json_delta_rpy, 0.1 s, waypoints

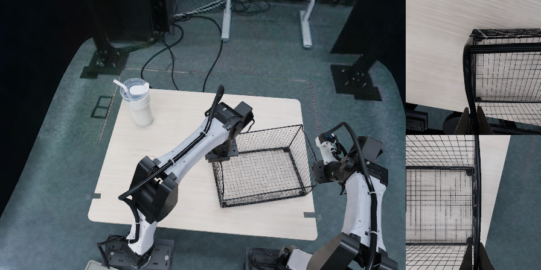R 297 -321 145, 44 13 -89, 24 -97 -2, 5. L 298 3 150, -1 3 -100, 23 -97 -3, 8. Camera -34 32 910, 48 3 -87, 8 -100 1

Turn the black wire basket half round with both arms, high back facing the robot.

{"right": {"position": {"x": 36.1, "y": 46.6, "z": 16.4}, "rotation": {"roll": -0.3, "pitch": -2.1, "yaw": 12.0}, "grip": 0.00}, "left": {"position": {"x": -32.8, "y": 40.6, "z": 13.4}, "rotation": {"roll": -0.1, "pitch": -1.9, "yaw": 13.1}, "grip": 0.00}}
